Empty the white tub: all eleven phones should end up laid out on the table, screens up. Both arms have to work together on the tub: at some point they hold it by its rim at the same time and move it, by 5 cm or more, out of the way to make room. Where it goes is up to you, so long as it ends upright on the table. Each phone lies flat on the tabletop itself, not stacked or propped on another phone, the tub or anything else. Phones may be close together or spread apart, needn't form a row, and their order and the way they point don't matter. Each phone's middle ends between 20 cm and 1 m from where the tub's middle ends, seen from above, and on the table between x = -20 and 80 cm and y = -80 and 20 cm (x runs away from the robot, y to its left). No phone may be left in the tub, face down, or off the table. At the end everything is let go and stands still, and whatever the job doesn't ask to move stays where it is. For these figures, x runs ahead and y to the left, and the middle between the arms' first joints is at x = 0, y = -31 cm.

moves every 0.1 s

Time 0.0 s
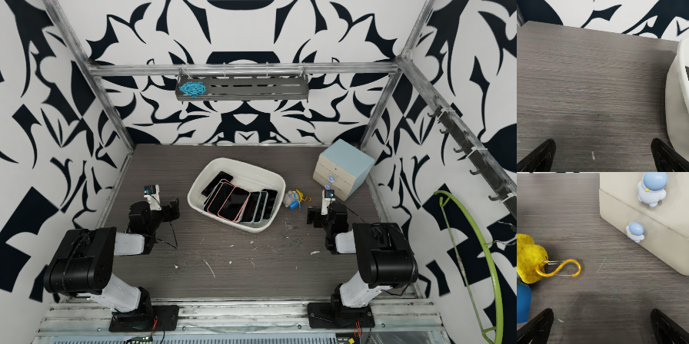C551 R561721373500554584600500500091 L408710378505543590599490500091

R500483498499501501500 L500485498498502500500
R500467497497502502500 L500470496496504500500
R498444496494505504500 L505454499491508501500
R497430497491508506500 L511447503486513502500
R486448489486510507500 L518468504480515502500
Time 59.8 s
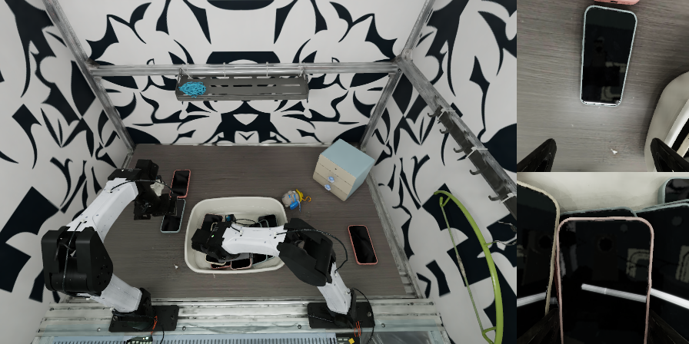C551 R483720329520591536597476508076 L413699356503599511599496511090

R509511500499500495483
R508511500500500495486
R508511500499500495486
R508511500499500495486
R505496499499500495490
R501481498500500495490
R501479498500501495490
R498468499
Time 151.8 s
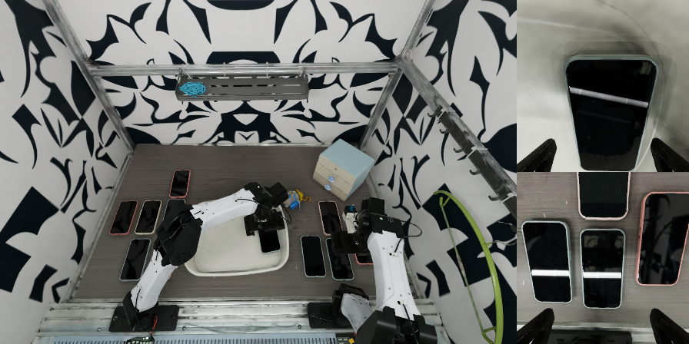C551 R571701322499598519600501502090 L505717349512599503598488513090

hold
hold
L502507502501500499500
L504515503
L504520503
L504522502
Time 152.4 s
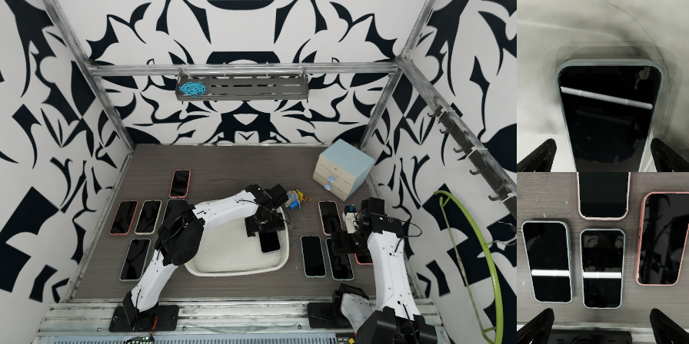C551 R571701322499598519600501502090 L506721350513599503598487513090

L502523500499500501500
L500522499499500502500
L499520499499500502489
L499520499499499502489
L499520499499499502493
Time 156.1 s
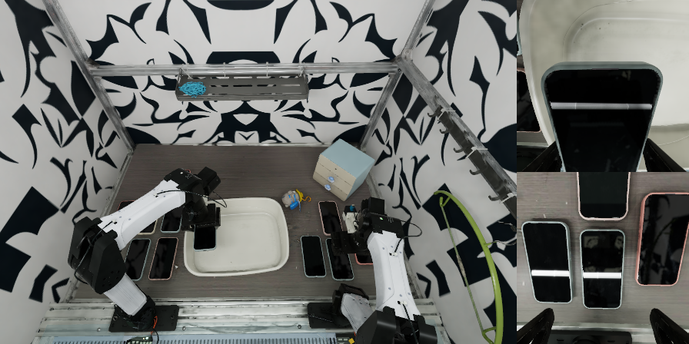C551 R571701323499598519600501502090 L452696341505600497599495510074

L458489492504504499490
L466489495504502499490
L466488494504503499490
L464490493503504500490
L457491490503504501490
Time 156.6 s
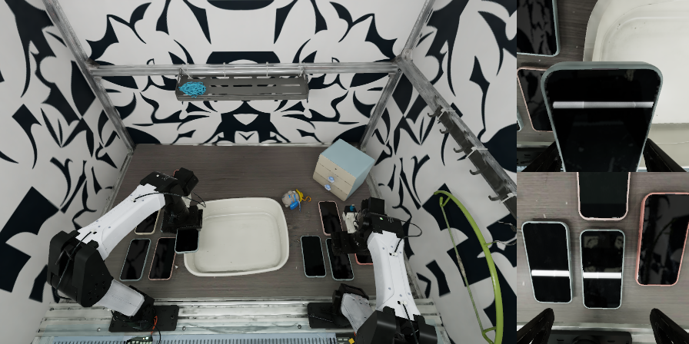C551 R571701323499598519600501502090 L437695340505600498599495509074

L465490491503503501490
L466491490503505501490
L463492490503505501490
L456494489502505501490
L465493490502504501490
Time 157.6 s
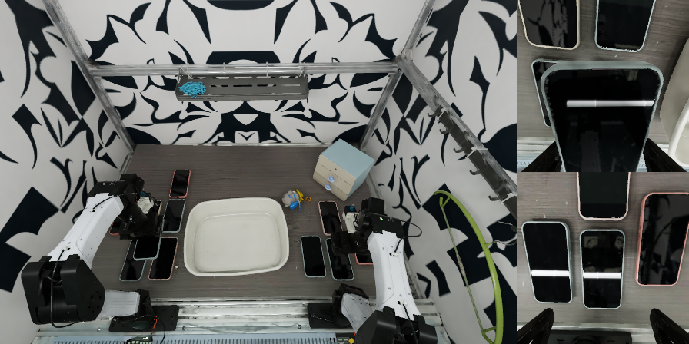C551 R571701323499598519600501502090 L407696335504600498600497508074

L467502492503507502490
L460506492503505502490
L470503495504505502490
L470503497505506502490
L467505498505506503490
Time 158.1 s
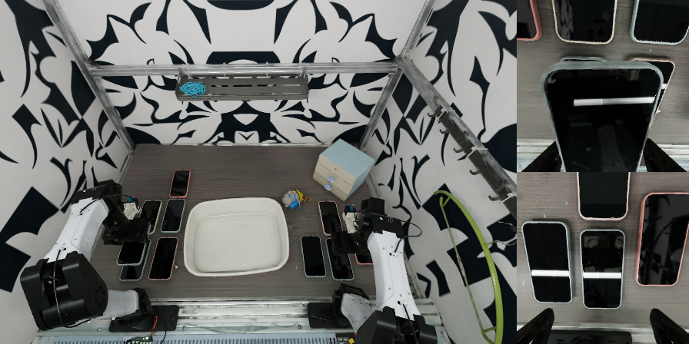C551 R571701323499598519600501502090 L394700331503600497600497506074

L460508496504505502490
L469506498503505502490
L469508499502506502490
L466509498503506503490
L460511496503505503490
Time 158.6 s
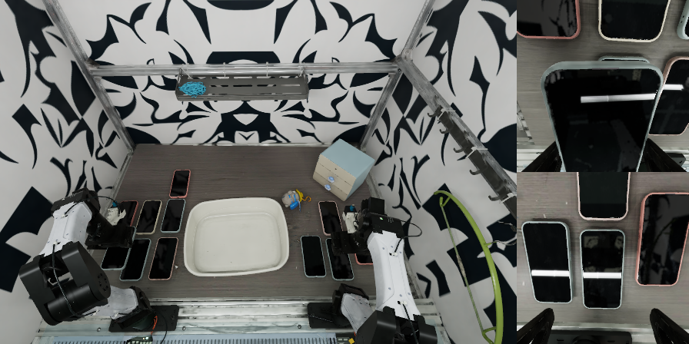C551 R571701323499598519600501502090 L380704329503600498600497504074

L468507497502504503490
L472510499502505503490
L474512500502505503490
L473513500503504503490
L475513499502503503490
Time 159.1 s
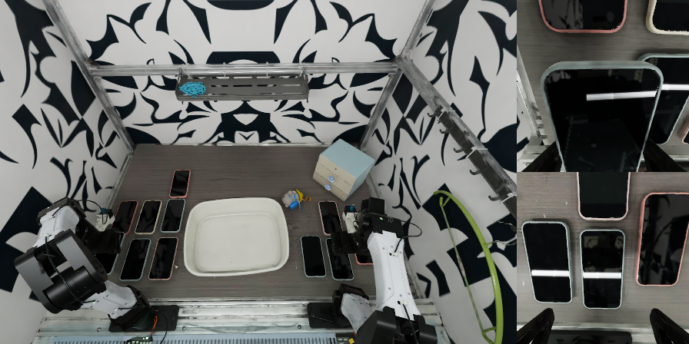C551 R571701323499598519600501502090 L369711327503600498600497502074

L481508500503503503490
L488508502502503503490
L493508501502502503490
L496508501502501503490
L496507501
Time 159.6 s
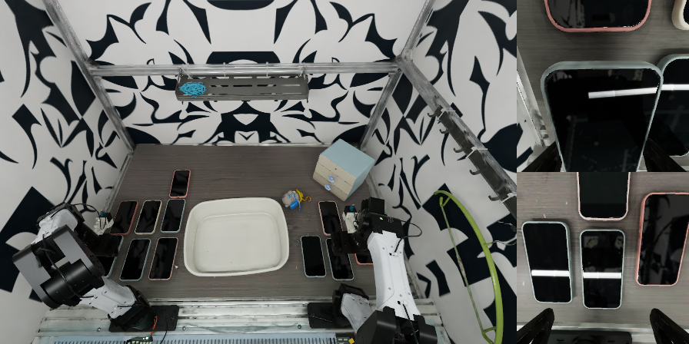C551 R571701323499598519600501502090 L366715327502600498600498500074

L495506502502500503490
L494506502
L495506501
L496503500
L496500501
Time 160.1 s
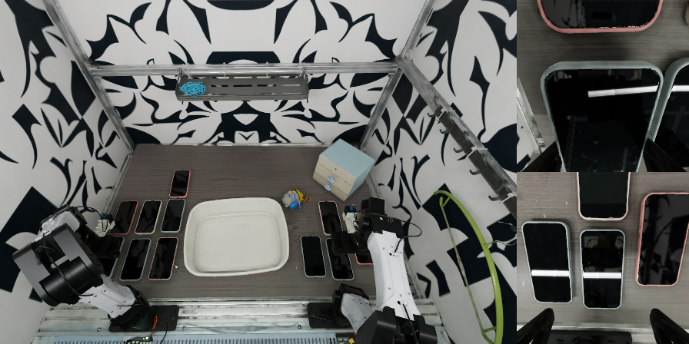C551 R571701323499598519600501502090 L366719327501600499600499499074

L496497501
L496497500
L497497500
L497497500
L497497500
L498497500
L498497500
L498497500
L498497500
L498497500
L498497500
L498497500
L499497500
L499497501
L500497501
L500497501
L500497501
L500497501
L500497501
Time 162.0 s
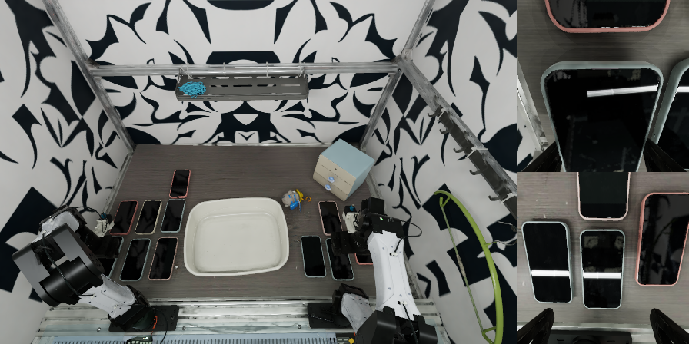C551 R571701323499598519600501502090 L365718327500600499600500500074

L500498501
hold
hold
hold
L499506502
L498511504501500501490
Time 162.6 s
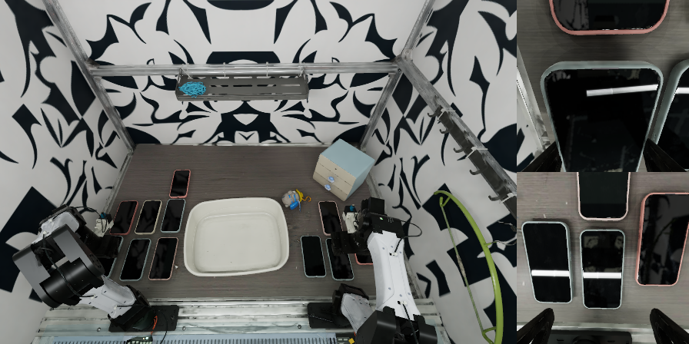C551 R571701323499598519600501502090 L364718327499600500600501500074

L499515503
L500518502
L500518501
L501517500499500498490
L501513500498500498517
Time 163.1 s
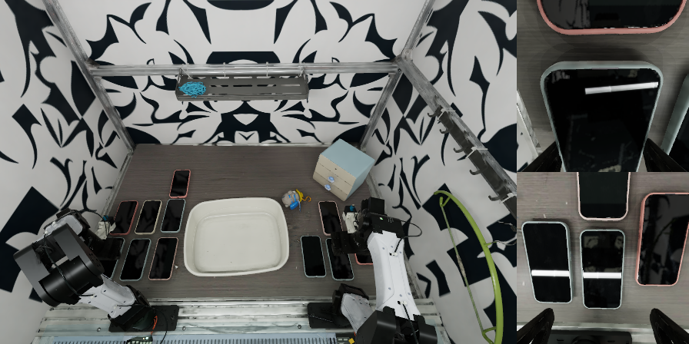C551 R571701323499598519600501502090 L365723327498600502600502500076

L502510500498500498517
L502507500498500498514
L502507499
L502498498498500498500
L502490498498500498500
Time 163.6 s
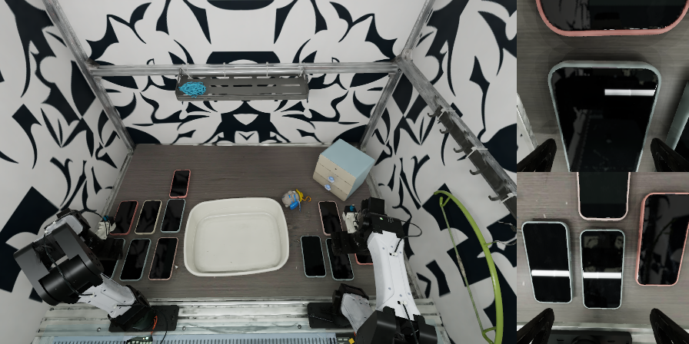C551 R571701323499598519600501502090 L364723327498600501600502500090

L502473497
L501457498
L501447496
L504446491
L508456485496500496500
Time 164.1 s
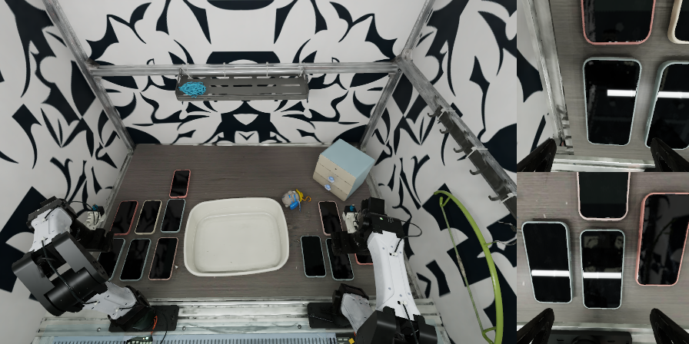C551 R571701323499598519600501502090 L363705328495600505600505500090

L509464483495500496500
L509479486495500495500
L507490490496500496500
L505498493497501496500
L504500496497501497500
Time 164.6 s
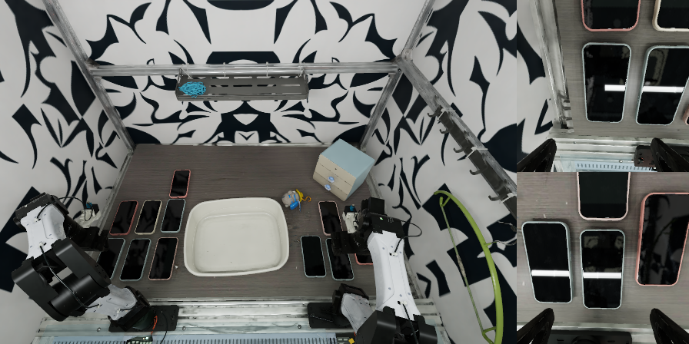C551 R571701323499598519600501502090 L364698325497600502600503501090

L502499498
L502499499
hold
hold
hold
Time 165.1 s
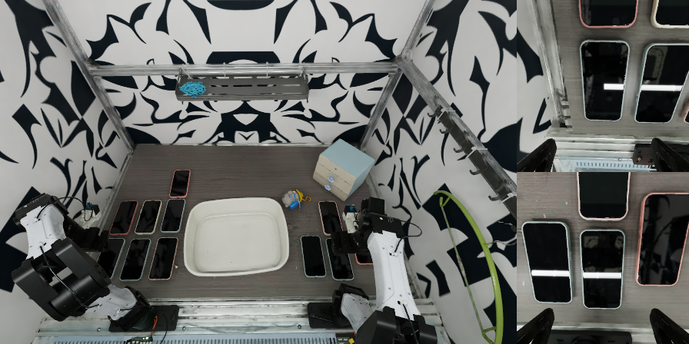C551 R571701323499598519600501502090 L365698325498600501600502501090

hold
hold
hold
L500503500
L500503500
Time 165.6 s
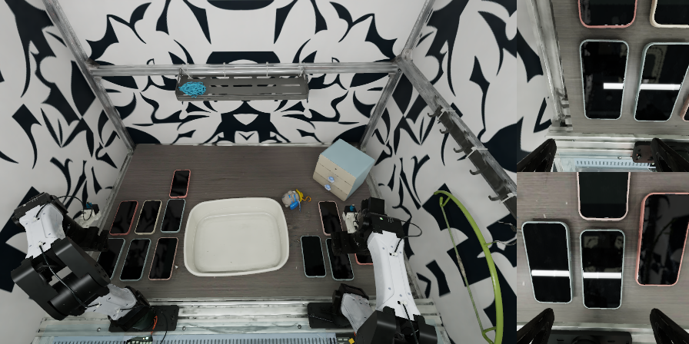C551 R571701323499598519600501502090 L365698325499600500600501500090

hold
hold
hold
hold
hold
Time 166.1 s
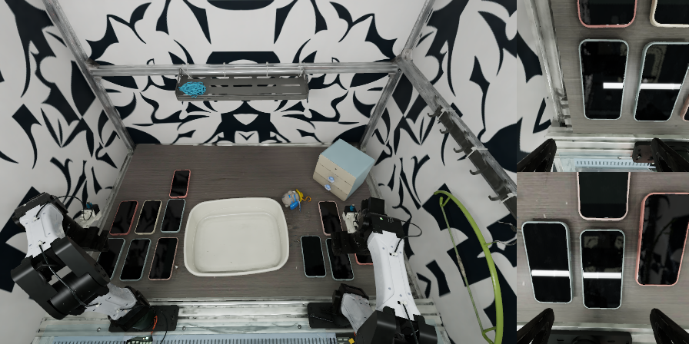C551 R571701323499598519600501502090 L365698325499600500600501500090

done
